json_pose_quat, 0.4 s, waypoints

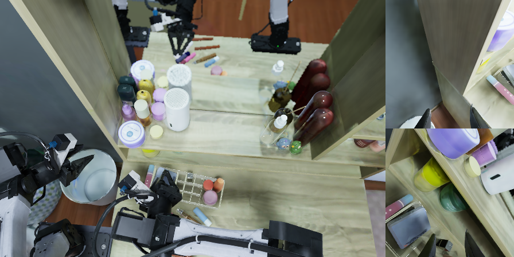R 185 63 151, 87 9 -49, 44 -58 68, 31. L 239 290 149, 67 -57 -48, -64 -77 1, 41. Camera 16 -23 896, 40 2 -92, 8 -100 1
{"right": {"position": [0.185, 0.063, 0.151], "rotation": [0.197, 0.758, 0.412, 0.467], "gripper": 0.031}, "left": {"position": [0.239, 0.290, 0.149], "rotation": [0.181, 0.809, -0.291, 0.478], "gripper": 0.041}}

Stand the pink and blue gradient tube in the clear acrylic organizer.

{"right": {"position": [0.174, 0.098, 0.156], "rotation": [0.272, 0.614, 0.662, 0.333], "gripper": 0.027}, "left": {"gripper": 0.040}}
